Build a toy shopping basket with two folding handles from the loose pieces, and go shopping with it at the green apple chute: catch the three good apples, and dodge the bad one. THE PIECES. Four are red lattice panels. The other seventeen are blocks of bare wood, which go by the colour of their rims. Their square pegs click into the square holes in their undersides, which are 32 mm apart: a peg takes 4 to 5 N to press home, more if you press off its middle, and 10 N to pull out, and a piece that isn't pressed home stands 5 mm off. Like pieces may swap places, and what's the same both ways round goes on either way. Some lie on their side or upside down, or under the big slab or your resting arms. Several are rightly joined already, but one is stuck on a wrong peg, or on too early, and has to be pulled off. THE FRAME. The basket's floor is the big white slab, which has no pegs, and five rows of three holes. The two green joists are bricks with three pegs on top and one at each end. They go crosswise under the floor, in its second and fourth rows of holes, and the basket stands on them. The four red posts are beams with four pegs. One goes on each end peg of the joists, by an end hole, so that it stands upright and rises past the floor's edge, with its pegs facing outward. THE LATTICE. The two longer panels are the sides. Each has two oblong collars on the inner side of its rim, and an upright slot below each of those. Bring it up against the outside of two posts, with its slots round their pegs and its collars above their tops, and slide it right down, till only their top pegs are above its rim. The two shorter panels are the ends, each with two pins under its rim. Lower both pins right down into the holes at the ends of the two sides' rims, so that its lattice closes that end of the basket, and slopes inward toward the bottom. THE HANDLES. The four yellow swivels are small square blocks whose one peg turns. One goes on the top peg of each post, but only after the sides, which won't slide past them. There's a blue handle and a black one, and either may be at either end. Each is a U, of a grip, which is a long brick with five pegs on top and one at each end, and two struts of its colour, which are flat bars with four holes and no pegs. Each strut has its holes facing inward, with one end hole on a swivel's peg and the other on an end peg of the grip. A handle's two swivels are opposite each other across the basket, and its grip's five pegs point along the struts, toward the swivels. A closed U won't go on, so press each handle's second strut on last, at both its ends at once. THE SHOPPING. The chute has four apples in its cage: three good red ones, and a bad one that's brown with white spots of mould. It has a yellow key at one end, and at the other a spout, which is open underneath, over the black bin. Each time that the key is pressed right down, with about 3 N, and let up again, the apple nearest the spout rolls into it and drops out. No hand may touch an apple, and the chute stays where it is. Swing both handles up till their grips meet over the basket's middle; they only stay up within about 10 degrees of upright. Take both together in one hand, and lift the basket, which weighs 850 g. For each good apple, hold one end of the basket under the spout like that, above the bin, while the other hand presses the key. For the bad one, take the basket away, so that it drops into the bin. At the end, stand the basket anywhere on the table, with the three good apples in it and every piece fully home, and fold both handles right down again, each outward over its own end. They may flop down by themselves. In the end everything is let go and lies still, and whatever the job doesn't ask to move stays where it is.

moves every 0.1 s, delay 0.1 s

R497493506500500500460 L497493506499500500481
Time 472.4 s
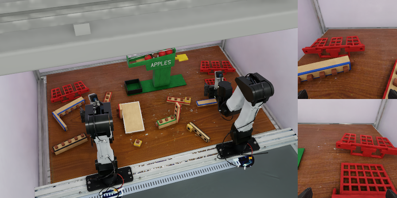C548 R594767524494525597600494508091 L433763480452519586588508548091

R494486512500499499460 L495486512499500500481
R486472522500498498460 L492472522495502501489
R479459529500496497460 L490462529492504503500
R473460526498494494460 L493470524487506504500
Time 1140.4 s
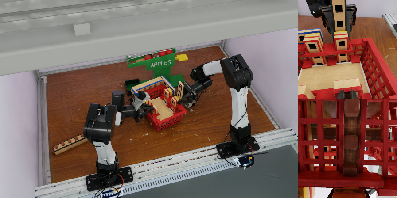C548 R539762486416527453548499412031 L510757470589525538539499408008

R501502501 L499504500
R501502501 L499504500
R501502500 L499504500
R501502500 L499504500
R501502500 L499504500
R501500501 L500501501499499500500
R500499502499500500500 L500498501500500500500
R500499501 L500498501
R499499502 L500498501
R495496495499496501500 L502494502503501500500
R490493489498492502500 L505490503506502499500
R491493488498493502500 L505490503506502499500
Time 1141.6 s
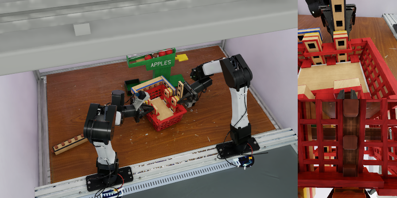C548 R539762487416527453549498413031 L510757470589526537539498408007

R489491484498492503500 L506487504509502499500
R487489479498491504500 L508485505510503499500
R485488476497490504500 L509483505512503499500
R486488476496491505500 L508482505512503499508
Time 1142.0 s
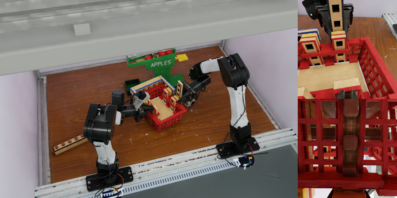C548 R538762488418528450552498415031 L510757470589526537539498408007

R487487475497492503500 L508483505511502499500
R487486474497493501500 L508483505511502499500
R488487474496496502500 L508483505511503499500
R489488474495498504500 L508483505511503499500
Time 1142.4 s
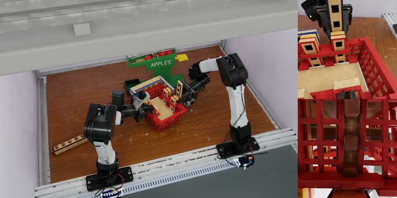C548 R538762488419528448554499416031 L510757470589526537539498408006

R489490476494496506500 L508483505511503499500
R488491478493492508500 L508483505511503499508
R487489478494490506500 L508483505511503499500
R487488478495489503500 L508483505511503499500
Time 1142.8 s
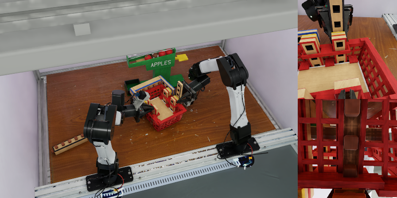C548 R538762487419526448554499416031 L510757470589525537539499408005

R488488477497493502500 L508483505511502499508
R489488476497496502500 L508483505511502499500
R489488476496497503500 L507483505511502499500
R489489476496497503500 L508483505511503499500
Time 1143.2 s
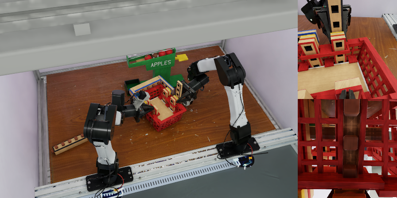C548 R538762488420526446556499417031 L510757470589525537539499408003

R489488476496496502500 L508483505511503499500
R489488476495496502500 L508483505511502499500
R489488476495496502500 L508483505511502499508
R489488476495496502500 L508483505511503499500
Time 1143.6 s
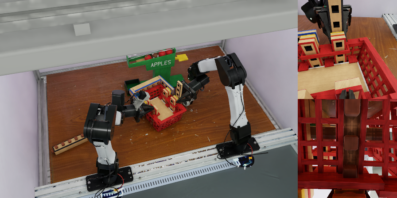C548 R538762488420526447555500417031 L510757470589525537539499408003

R489488476496495503500 L508483505511503499500
R489488476496495503500 L508483505511503499500
R489488476495495502500 L508483505511503499500
R492491481496496502490 L506486503509502499490
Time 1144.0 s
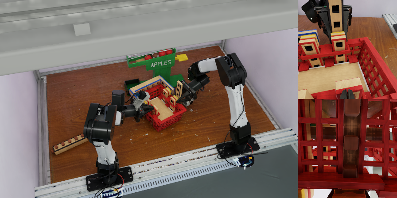C548 R538762488419526447555500416031 L510757470589526537539499408002

R494493486497497502490 L505488502507502499498
R495494489498498501490 L504490501506502499500
R496495491 L503492500505501500500
R497496494499499501490 L503493500504501500500
R498497496 L502494499503501500500
R499498498500499500490 L501496499502501500500
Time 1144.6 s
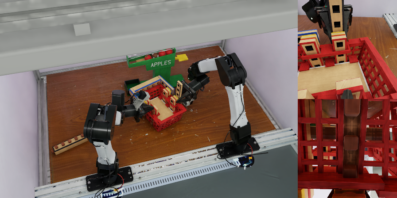C548 R538762488419526447555500416031 L510757470589526537539499408000

R499499499 L501496499
R498499497 L502496499
R498499497 L501496499
R498499497 L501496499
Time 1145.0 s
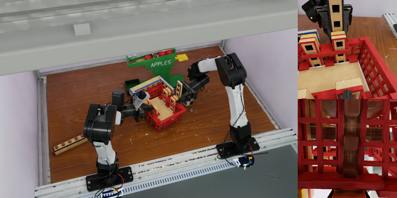C548 R538762488420526447555499416031 L510757470589526537539498408000

R498499497 L502496499
R498499497 L502497499
R498499497 L501499500501501500500
R498499498 L501499500
R499499498 L501498500
R499499498 L502498500
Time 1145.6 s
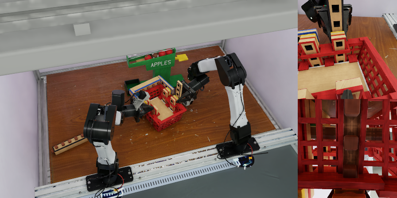C548 R538762488420526447555499417031 L510757470589526537539498408000

R499499498 L501499500
R499499498 L501498500
R499499498 L501498500
R499499498 L501498500
R499499498 L501498500
L501498500
L501498500
L501498500
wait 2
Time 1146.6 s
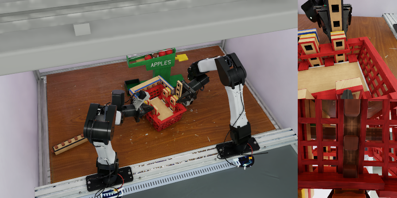C548 R538762488420526447555499417031 L510757470589526537539498408000

hold
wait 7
R500500500 L492496496
R500500501 L483494493
L471492490498499500500
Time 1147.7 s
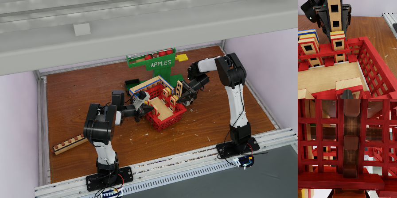C548 R538762488420526447555499417031 L510757470589526537538499408000

L464489489497497500500
L469491496492493500540
L478494504487490500540
L483498509482488500540
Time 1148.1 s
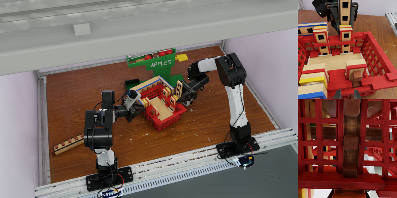C548 R538762488420526446555499417031 L500755469587528540544494410026

L481500513480484500533
L477502515479481501525
L475504515479479501509
L474504515479478501500
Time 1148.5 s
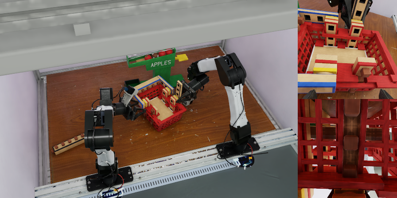C548 R538762488420527446556500417031 L496756472583536543553477418070

L473503515480477501500
R500501500499502500490 L472503514480477501500
R499501498499503500490 L471503513481476501500
R498501497499505500490 L470503512481476501500
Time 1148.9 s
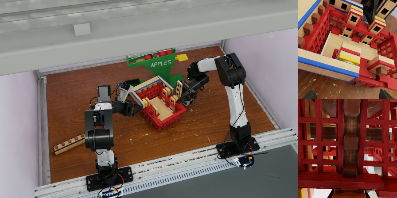C548 R538762488420526446556500417031 L490757475574546549566462435070

R497500495500505499490 L469504511481476501500
R496500495501505499490 L469504510481475501500
R495500495500506499490 L468505508481475501500
R495500495500506499490 L468506506481475501500
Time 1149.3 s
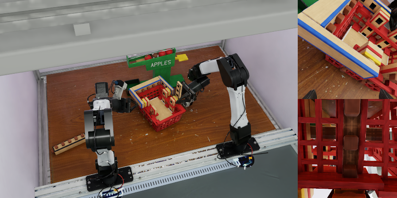C548 R537762486417526450552500414031 L484758478564556553577452458070

R494500496500506499490 L467507505481475501500
R494500496500506499490 L467507504482474501500
R494500497500506499490 L467507502482474501500
R494500498500505499490 L466507500482473502500
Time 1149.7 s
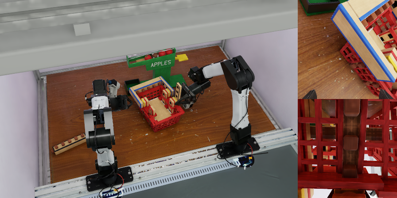C548 R536762484415525455547500412031 L477760479553566554583447484070

R495500499500504498490 L465506500483473502500
R496500500500503498490 L465506498483473502500
R497500500 L465506496484473502500
L465505495484472502500
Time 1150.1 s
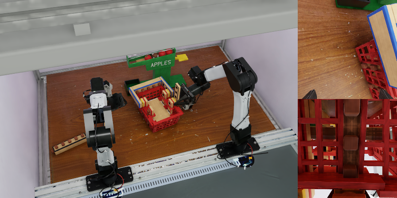C548 R535762484413525457544498410031 L469762479541575552584447511070

L464505493484472502500
L464504492485472503500
L464505491485471503500
L464504489485471504500
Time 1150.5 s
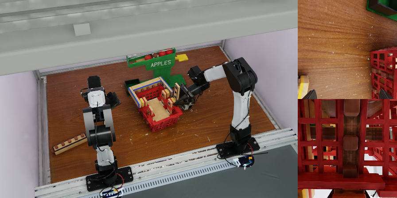C548 R534762484413525457544498410031 L462763477529583548579451538070

L464504488485471504500
L463503486486471505500
L464503484486471505500
L464502483487471506500
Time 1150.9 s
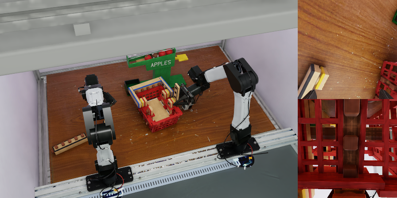C548 R534762483413526458544498410031 L454765475517590541568459561070

L464501482487470506500
L464501481487470507500
L464501479487470507500
L464500477487470508500
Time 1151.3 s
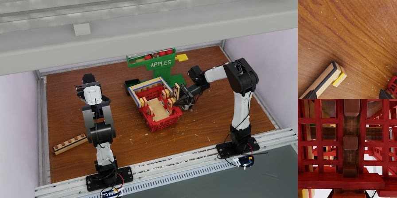C548 R534762483413526458543498410031 L447765471505594532552470580070

L464500476488470509500
L464499475488470510500
L465499474488470510500
L465498473488470511500
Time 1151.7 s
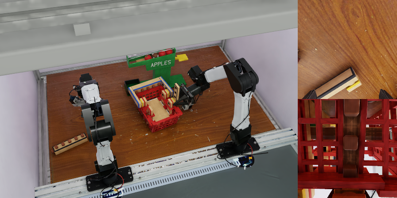C548 R534762483413526458543498410031 L439766466494597522531481593070

L465497471489470511500
L465497470489470512500
L466497469489470513500
L467497469489471514500
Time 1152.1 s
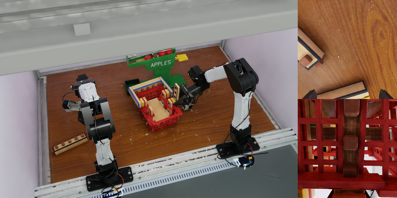C548 R534762483413527458543498410031 L432766460484598510508491599070

L467497467489471515500
L467497466489471516500
L467497465489471517500
L469499466490473517500
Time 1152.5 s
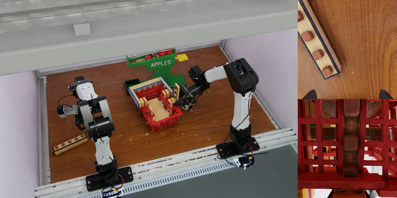C548 R534762483413527458543498410031 L425767454474596497484499599070

L472500468491476517500
L478500472492481514500
L482503473492484512500
L485505474492487511500
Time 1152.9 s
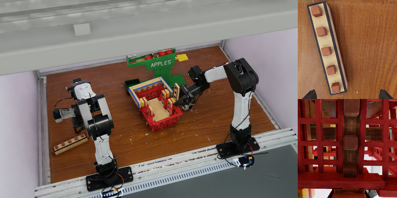C548 R534762483413527458543498410031 L419768449466593487465500594070

L486506475492488510500
L487504479493490509500
L487504481494491509500
L488504481494492509500
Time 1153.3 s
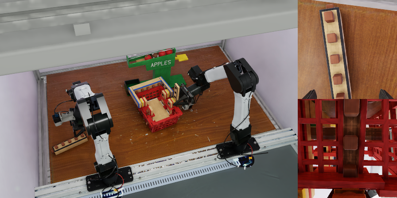C548 R534762483413527458543498410031 L417770446463591481457502590070

L489505480494493509500
L489504482494493508500
L489502484495494507500
L490499486495495507500
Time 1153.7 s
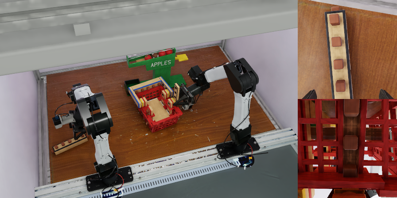C548 R534762483413527458543499410031 L417772444462590478454502589070

L491498486495496506500
L492498486495497506500
L492498486494497505500
L492498486494497505500
L493498485494497505500
L493497486495497505500
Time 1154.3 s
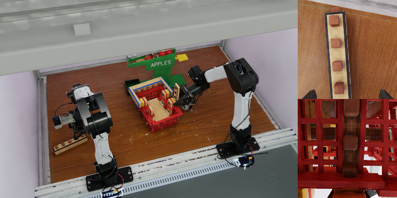C548 R534762483413527458543499410031 L416773444461590478453501588070

L493497486495497505500
L492497486495497505500
L492497486495497505500
L493497486495497505500
L493497486495497505500
L493497486495497505500
L493497486495497505500
L493497486495497505500
L493497486495497505500
L494497487495498505500
L496497490496499504500
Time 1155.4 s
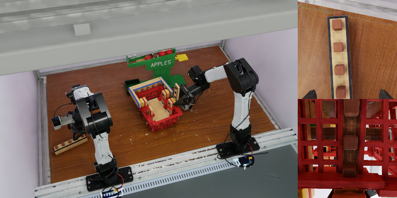C548 R534762483413527458543499410031 L415773442460588476451501587070

L498498494497499502500
L499498496
L500498496
L500498497
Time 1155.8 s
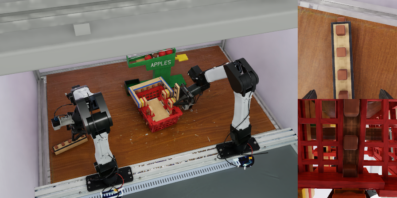C548 R534762483413527458543499410031 L414773441458587474450502587070

L500498497
L500498497
L498501494499499501500
L496504492499498501500
L493510490
L491514492501498502500
L489517495
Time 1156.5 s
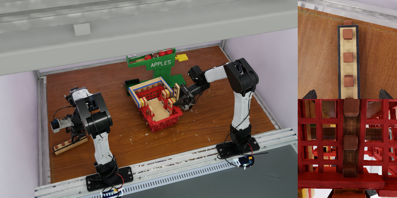C548 R534762483413527458543499410031 L414775438459587471448503585070

L488517498
L490512502
L490512503
L492511502
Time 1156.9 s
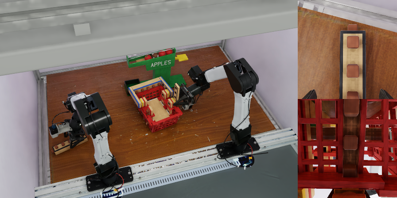C548 R534762483413527458543499410031 L411779436459587472446502584070

L492512500
L494508501
L494507502
L494507502
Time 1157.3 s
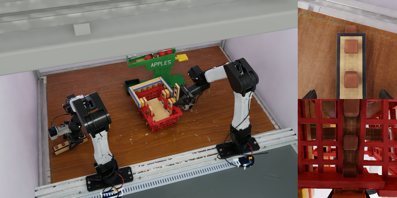C548 R534762483413527458543499410031 L410782435459587472446501584070

L494508500
L495508499
L495508500
L496506501
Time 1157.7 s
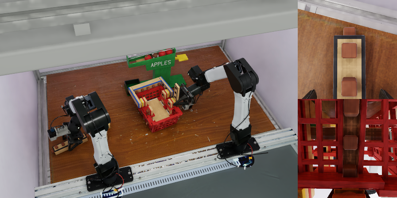C548 R534762483413527458543499410031 L409784435459587472446501584070

L496504501
L497502501
L498502501
L498502501
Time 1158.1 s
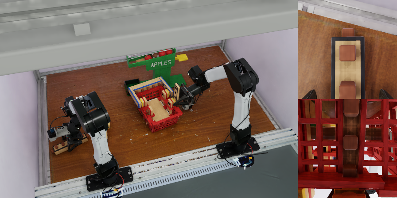C548 R534762483413527458543499410031 L408784435458587473447501585070

L499502501
L499502501
L499502500
L499502500
L499502500
L499502501
L498502501
L499501501
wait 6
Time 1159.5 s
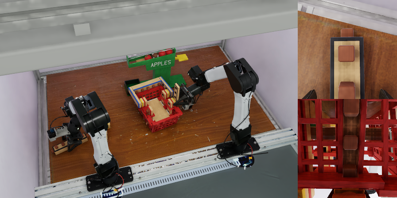C548 R534762483413527458543499410031 L408785435458587473447501585070

hold
L500501500500500500460
L500501500500500500460
L500501500500500500460
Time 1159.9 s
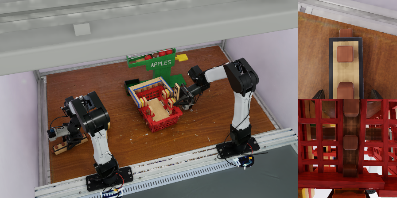C548 R534762483413527458543499410031 L408785435458586473447501585042

L500500500500500500468
L500500500500500500469
L500500500500500500469
L500500500500500500469
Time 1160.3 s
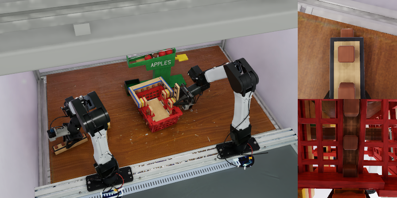C548 R534762483413527458543499410031 L408785435458586473448501585031

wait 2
L500496500
L500492500
L500485500
L500478500
L499472501
L498469503
L499475502
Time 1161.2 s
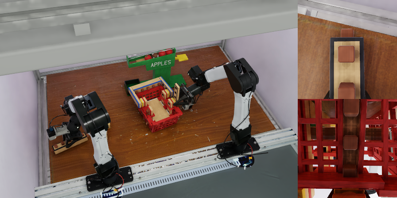C548 R534762483413527458543499410031 L408782435459586472448503585031

L500482501
L500488500
L499488501
L498488503
